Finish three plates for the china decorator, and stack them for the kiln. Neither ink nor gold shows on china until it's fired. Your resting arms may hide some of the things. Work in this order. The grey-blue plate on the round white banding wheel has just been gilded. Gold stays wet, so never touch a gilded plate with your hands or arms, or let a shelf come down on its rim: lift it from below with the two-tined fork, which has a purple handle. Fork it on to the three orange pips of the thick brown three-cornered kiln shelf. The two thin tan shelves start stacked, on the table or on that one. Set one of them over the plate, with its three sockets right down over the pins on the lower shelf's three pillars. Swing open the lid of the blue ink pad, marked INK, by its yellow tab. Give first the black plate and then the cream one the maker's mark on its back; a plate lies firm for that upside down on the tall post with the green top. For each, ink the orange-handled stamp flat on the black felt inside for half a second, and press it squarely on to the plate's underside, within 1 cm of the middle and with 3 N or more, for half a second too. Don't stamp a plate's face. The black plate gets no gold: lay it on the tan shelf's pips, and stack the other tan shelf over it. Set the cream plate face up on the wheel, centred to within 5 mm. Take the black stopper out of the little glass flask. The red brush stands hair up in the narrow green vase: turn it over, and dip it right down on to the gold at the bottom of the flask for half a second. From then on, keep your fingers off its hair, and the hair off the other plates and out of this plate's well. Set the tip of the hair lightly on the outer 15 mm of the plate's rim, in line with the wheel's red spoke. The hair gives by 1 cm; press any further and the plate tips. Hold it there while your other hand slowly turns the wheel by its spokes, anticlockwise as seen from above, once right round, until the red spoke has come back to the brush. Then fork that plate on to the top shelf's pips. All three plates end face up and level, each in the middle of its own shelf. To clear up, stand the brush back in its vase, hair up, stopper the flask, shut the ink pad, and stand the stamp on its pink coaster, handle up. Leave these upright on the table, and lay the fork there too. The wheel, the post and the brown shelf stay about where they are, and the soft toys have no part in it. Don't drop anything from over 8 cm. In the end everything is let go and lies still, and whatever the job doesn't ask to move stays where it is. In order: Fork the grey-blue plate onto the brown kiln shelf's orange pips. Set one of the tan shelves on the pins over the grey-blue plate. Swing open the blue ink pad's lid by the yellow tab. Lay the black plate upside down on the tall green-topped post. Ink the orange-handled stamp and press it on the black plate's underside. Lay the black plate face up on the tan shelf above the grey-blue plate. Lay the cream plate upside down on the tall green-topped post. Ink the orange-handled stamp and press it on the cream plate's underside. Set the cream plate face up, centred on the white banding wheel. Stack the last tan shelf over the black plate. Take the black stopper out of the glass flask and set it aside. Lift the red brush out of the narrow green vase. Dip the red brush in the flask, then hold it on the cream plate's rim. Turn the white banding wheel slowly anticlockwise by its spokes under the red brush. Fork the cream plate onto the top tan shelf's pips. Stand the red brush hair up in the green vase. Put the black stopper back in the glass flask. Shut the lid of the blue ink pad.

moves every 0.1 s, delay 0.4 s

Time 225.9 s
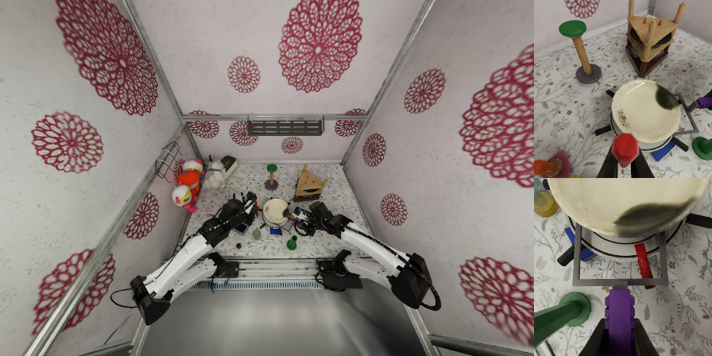C550 R542698333452583528554502584021 L487665344555550567578498437011

R500493505
R502489504502502500490
R502487504
R504488502
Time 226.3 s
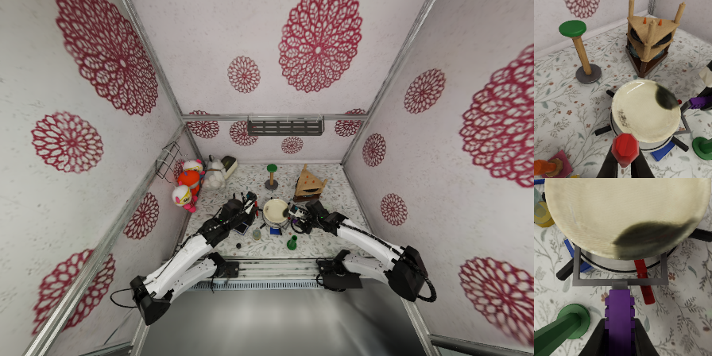C550 R539698336452583529554502584021 L487665344555550567578498437011

R505489500
R506488499499502498490
R506481498
R506476497499501498490
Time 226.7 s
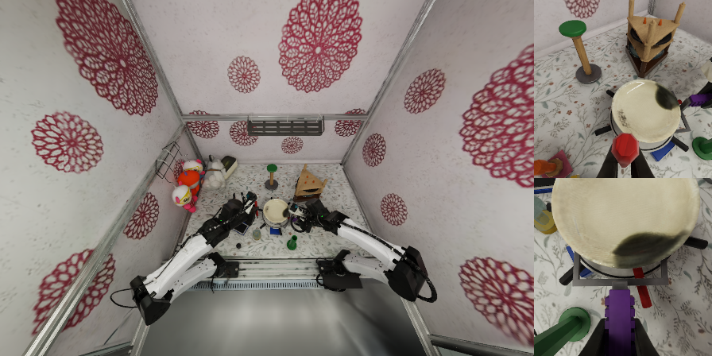C550 R538695337451582530554501584021 L487665344555550567578498437011

R511464500499504498490
R516454502500506499490
R525448508500511499490
R533448513500516499490
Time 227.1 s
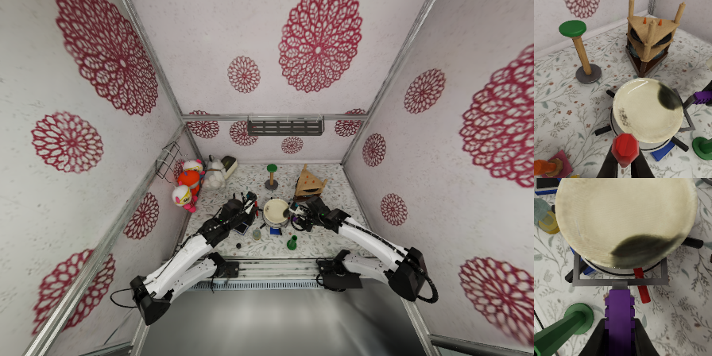C550 R538691336453583529554502584021 L487665344555550567578498437011

R532448515499518498490
R527449516498518498490
R524454523498521498490
R526458530499525499490
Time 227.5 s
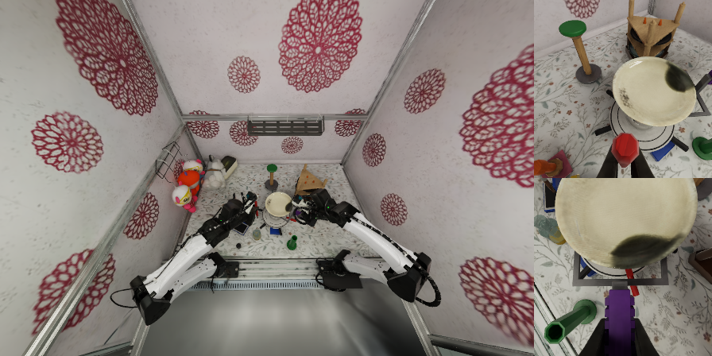C550 R542675338454583532559501581021 L487665344555550567578498437011

R537475539500531499490
R546488545500535499490
R552499548500536499490
R552501549501536499490
